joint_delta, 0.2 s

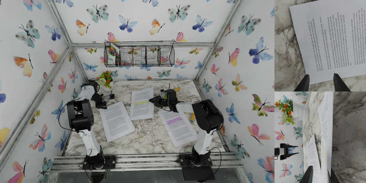R joints 18 111 56 21 -39 56, 410 -55 97, 42 80 -43, -3 -46 -89, 25. L joints 9 113 89 -65 18 86, 375 313 94, 6 -29 -96, -98 -21 0, 40. Camera -122 73 873, 63 -2 -77, -2 -100 0

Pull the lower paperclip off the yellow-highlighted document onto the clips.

R497516495512499508530 L485510510501514504490
